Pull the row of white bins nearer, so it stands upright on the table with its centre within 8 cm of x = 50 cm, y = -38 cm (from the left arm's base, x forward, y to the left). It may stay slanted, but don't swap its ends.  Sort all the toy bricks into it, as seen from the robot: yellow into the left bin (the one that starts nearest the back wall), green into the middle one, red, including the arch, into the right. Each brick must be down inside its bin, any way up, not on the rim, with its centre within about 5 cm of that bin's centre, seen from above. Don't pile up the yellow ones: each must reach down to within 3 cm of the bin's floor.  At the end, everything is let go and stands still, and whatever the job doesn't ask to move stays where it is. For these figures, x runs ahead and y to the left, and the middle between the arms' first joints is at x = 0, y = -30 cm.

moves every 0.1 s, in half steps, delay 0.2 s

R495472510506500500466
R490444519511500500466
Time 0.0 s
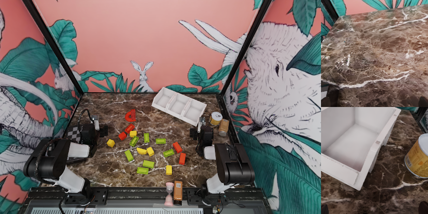C551 R566706374514548587599485492092 L401702376479541589597521513091

R469440536502508506483
R450440554493516509500
R437456559484526515500
R445478547477534518500
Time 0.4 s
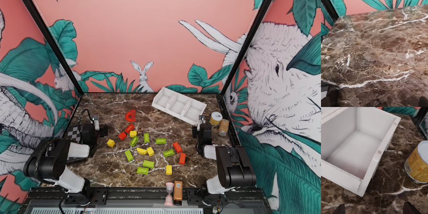C551 R561698379514546588599486492059 L401702376479541589597521513091

R470508522473534515500
R475518518472540515500
R471514524472544515500
R473504523479536512500
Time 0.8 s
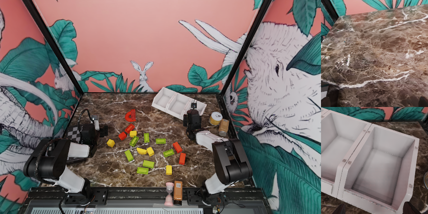C551 R551693388518553583598493483059 L401702376479541589597521513091

R473500523483534511500
R484508515483534506500
R480508521485532506500
R480506516487528505500
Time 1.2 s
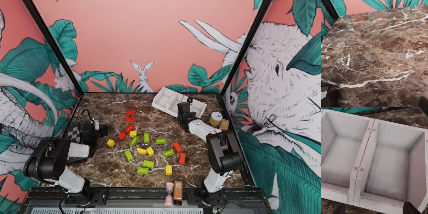C551 R545693394525562575595498470059 L401702376479541589597521513091

R493504503490522502500
R501508502491520499500
R503514503493518498500
R499514509493516498500
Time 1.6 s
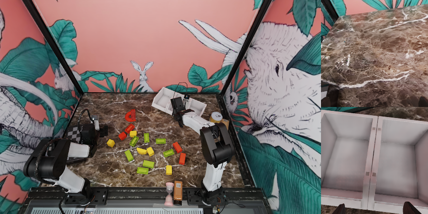C551 R541693398530567568592499461059 L401702376479541589597521513091

R497512510493514498500
R498508511496514500500
R498506511497514499500
R497508510497514499500
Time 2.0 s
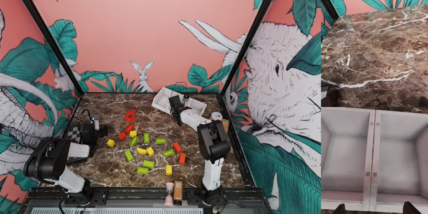C551 R540696399533569564590498456059 L401702376479541589597521513091

R498506505497510497500
R501502502497508497500
R504498499499506496500
R504496500500506496500
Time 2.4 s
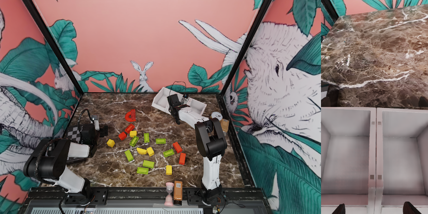C551 R539697401535571561588498452059 L401702376479541589597521513091

R503498501500506496500
R503498501500506496500
R503498501500504496500
hold
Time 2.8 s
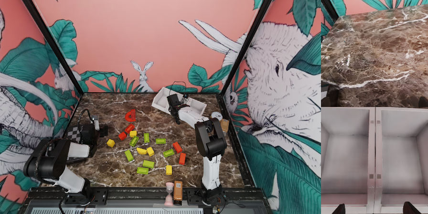C551 R539697401535571561588498452059 L401702376479541589597521513091

R503496501
R503496501
R503496501
hold
R503496501
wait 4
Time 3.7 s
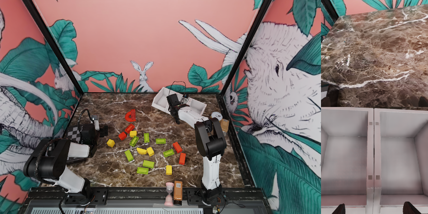C551 R540697401537570561587497451059 L401702376479541589597521513091

hold
hold
hold
hold
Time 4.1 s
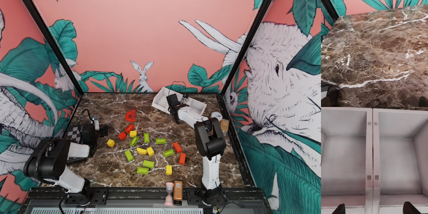C551 R540697401538570560587496450059 L401702376479541589597521513091

R512516521
R525534544501502502500
R526536546
R532540550
R531536552504498505500
R523528555507494506500
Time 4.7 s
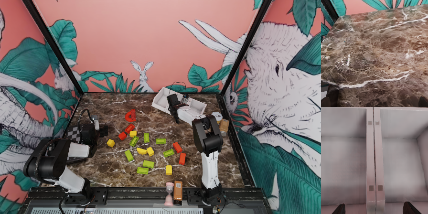C551 R542702405539571559586495449059 L401702376479541589597521513091

R518528551506494504500
R509516535504494505460
R501502525504494505460
R498494518504494505461
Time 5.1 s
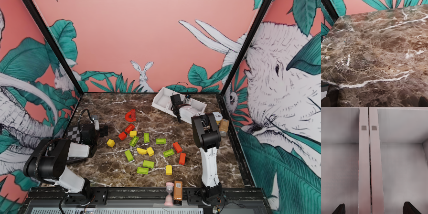C551 R547709411540571558585495448049 L401702376479541589597521513091

R501492515503494503479
R501492515503494503480
R499492515503494503480
R489480494505494502490
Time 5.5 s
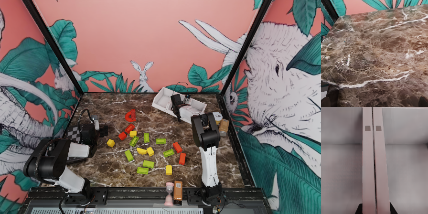C551 R547709411539571558585495448021 L401702376479541589597521513091

R479468474504494500490
R472468455504496500490
R464468441
R458470430
R459470426504500499490
R464472424
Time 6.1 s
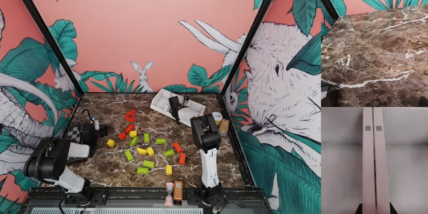C551 R541709404538571559586496449021 L401702376479541589597521513091

R469472424506504498490
R473474425506506498490
R476472426504506499490
R479474435504506499490
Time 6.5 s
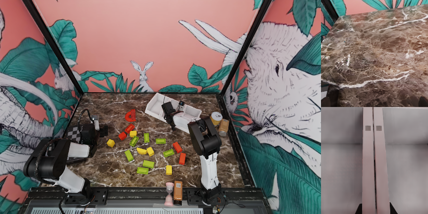C551 R534709394538571559586496449021 L401702376479541589597521513091

R486474441504506499490
R493476455504506499490
R499478464504504499490
R508478476506504498522
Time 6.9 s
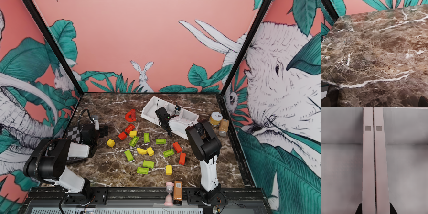C551 R527709385538572558586496449021 L401702376479541589597521513091

R512476482505502496522
R515476488505502496519
R513480491
R511484489
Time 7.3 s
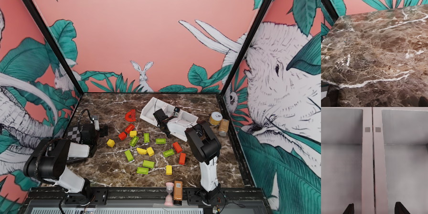C551 R526708383539571559585496448041 L401702376479541589597521513091

R511484489
R503452486506500504500
R496422484509500507500
R488398468505506519500
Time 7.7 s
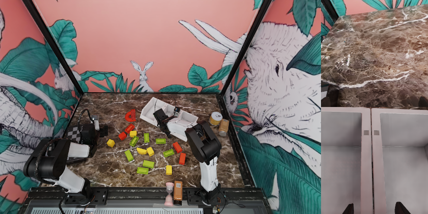C551 R527708383540570559585496448042 L401702376479541589597521513091

R481386456500510532500
R479406435490516540500
R482436415481518544500
R488476395469522542514
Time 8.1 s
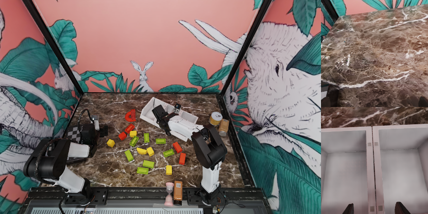C551 R524694381535571561583506445042 L401702376479541589597521513091

R488500387465522542514
R486510387465524543507
R486510392468526545500
R485516394468528545500
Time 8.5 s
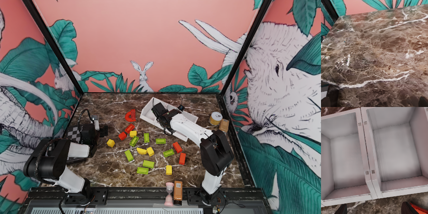C551 R520689369526583550575516436055 L401702376479541589597521513091

R488528395465528543500
R484538397465528542500
R484544397465528542500
R483546406466528539500
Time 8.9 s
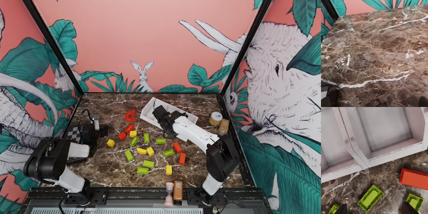C551 R517691357514592537562521424055 L401702376479541589597521513091

R485542416470524533500
R483536434475522529500
R485524450482514524500
R487520462486512520500
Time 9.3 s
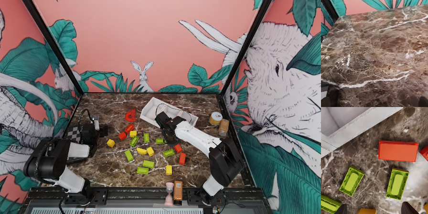C551 R516699344503598520546516413055 L401702376479541589597521513091

R491518467489508515500
R495518470488508513500
R497518471489506511500
R500518472489504511500
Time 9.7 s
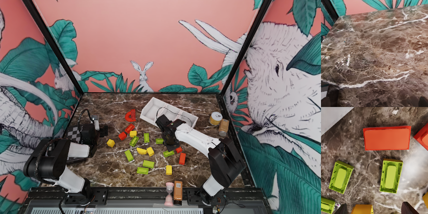C551 R514702340498599515540514410055 L401702376479541589597521513091

R502518471488504509500
R502518471490504508500
R501516474490504508500
R504514477492502507500
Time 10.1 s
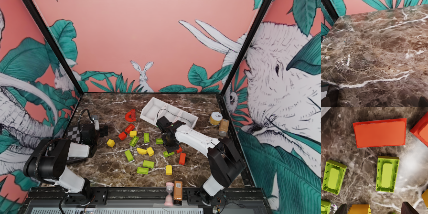C551 R514704339496599512538513408055 L401702376479541589597521513091

R504508481493502505500
R504506483493500505500
R504504483493500505500
R504504483493500505500
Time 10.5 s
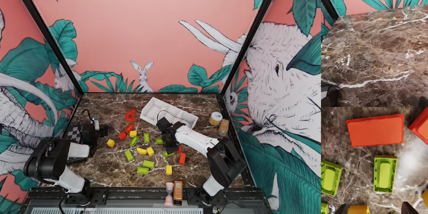C551 R513706338495599511536512408055 L401702376479541589597521513091

R506504483495500504500
R506504483494500502500
R506504483494500502500
R508504482494500502500
R508504482494500502500
R506504483494500502500
R508504482494500502500
R508504482494500502500
R506504483494500502500
R506504483494500502500
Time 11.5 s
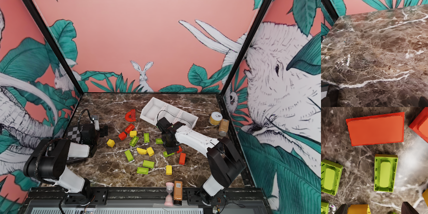C551 R513706338494599511536513407055 L401702376479541589597521513091

R508504482494500502500
R508504482494498502500
R508504482494498502500
R508504482494498502500
R508504482494498502500
R508504482494498502500
R505502485
R503496490
R500496496
R501498497
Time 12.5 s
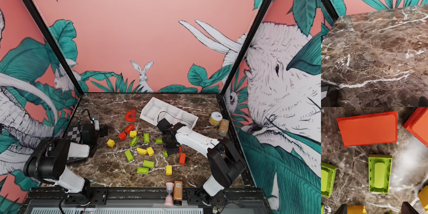C551 R514707336494599509536511407055 L401702376479541589597521513091

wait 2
R504528499492500497500
R506558500488500492500
R506558500488500492500
R509570501486500491500
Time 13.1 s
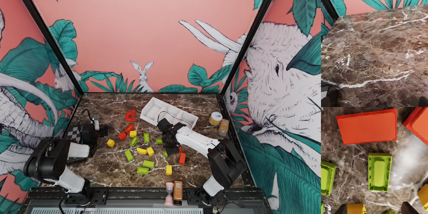C551 R513707336493599508536510407055 L401702376479541589597521513091

R506568504486500491500
R503562503488500492500
R504556500488500492500
R503536501494500496500
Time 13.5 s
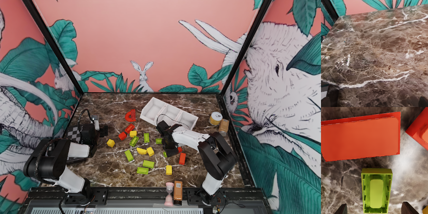C551 R514717336498600502536502407055 L401702376479541589597521513091

R503528501494500496500
R504520499497500497460
R506518498496500495460
R506514498497500497464
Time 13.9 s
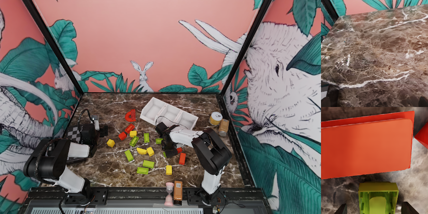C551 R514721336500600499536499407046 L401702376479541589597521513091

R506514498497500497471
R506514498497500497471
R506514498497500497471
R500484504500500500490
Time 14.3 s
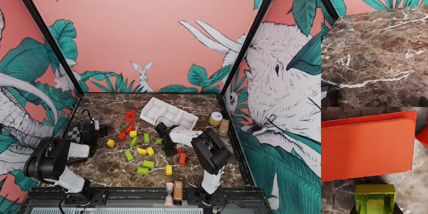C551 R514722336500600499537499407030 L401702376479541589597521513091

R492456512505498502490
R494422541508488505490
R495392571511478506490
R500386601514468509490
R508398609514462508490
R512430592510460505490
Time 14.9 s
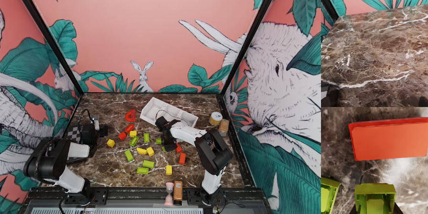C551 R512709347495600506542508410030 L401702376479541589597521513091

R509460578506460500490
R504478567504462500490
R501486547502470499490
R500482556505472502490
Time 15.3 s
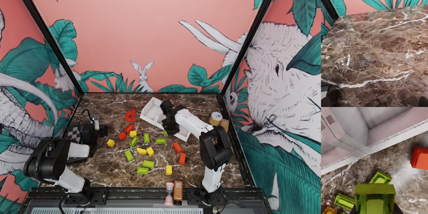C551 R513699361490599513554516417030 L401702376479541589597521513091

R498478567510472503490
R498476584512470504490
R497484565510476503490
R497488565510476503490
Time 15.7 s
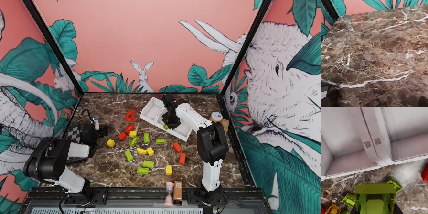C551 R513696371487598515564520426030 L401702376479541589597521513091

R496490568510474503490
R495488588512472504490
R499492569510478503490
R498498567510478503490
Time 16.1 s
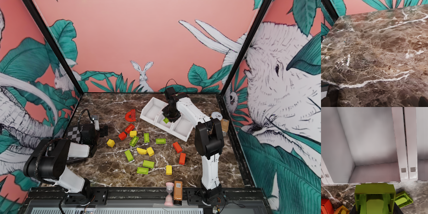C551 R513693382483597520571526435030 L401702376479541589597521513091

R496502562509478501490
R494502569511478502490
R497504563510480503490
R498506546507484502490
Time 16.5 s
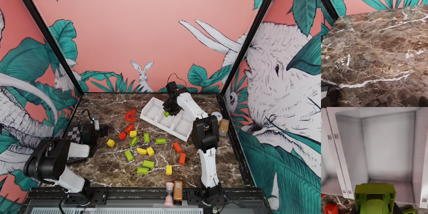C551 R513693394480595524577530444030 L401702376479541589597521513091

R497510537504488500490
R496514527503490501490
R495518526503490501490
R499518524503492501490
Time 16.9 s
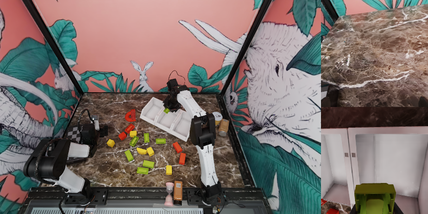C551 R513693400478594526581532450031 L401702376479541589597521513091

R499516526503494501490
R498512529503494503490
R496512529503494503490
R496512523503494501490
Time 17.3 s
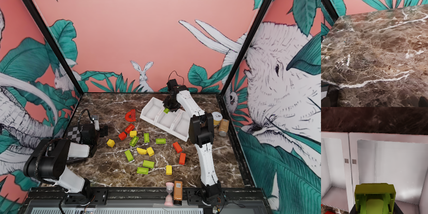C551 R513696402478594525582532453031 L401702376479541589597521513091

R498510516
R498508511
R497504510
R498504511
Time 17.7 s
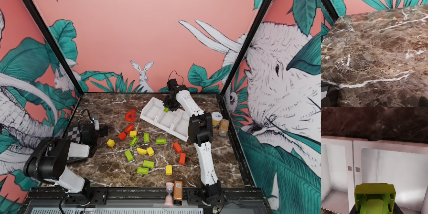C551 R513697404477594525583532455031 L401702376479541589597521513091

R498504511
R498504511
R498504511
R498504511
R499504509
R500504504
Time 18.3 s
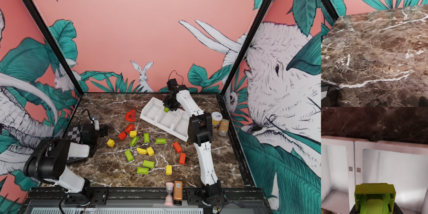C551 R513697405477594525584532456031 L401702376479541589597521513091

hold
hold
hold
hold
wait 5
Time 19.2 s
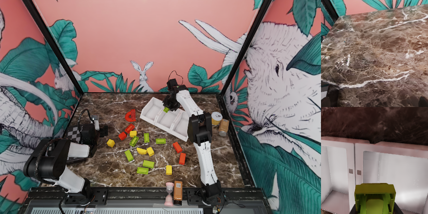C551 R513698405477594525584532456031 L401702376479541589597521513091

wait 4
R501518502497500499490
R503540501493500498490
R504568499486500497490
R504586494483500496490
R505590490481500495490
